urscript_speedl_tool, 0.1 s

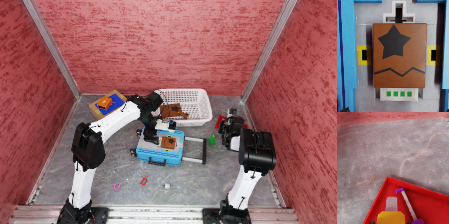R 342 814 610, 7 46 89, 99 3 -10, 23. L -38 743 469, 33 94 -5, -16 1 -99, 79. Camera 882, 1 77 64, 100 -1 0

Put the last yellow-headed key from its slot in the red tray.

speedl(in_tool([-0.044, 0.005, 0.022, 0.00, -0.04, -0.01]), a=5) # right
rq_move(222) # right
speedl(in_tool([0.000, 0.000, 0.000, 0.00, 0.00, 0.00]), a=5) # left
rq_move(34) # left
